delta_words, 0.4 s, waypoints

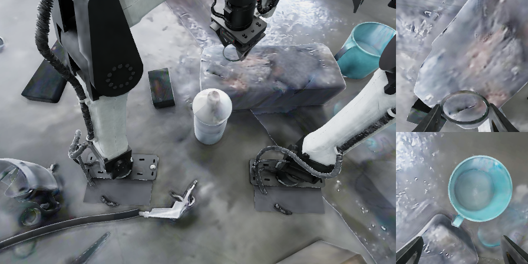R 433 347 422, 28 94 17, 77 -12 -63, 94. L 86 379 351, 9 99 8, 65 0 -76, 56. Camera 547, -1 94 33, 100 1 0

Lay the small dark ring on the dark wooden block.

R tipaway 0 open 1 L right 1 down 18 near 1 tipnear 2 tipleft 2 close 12
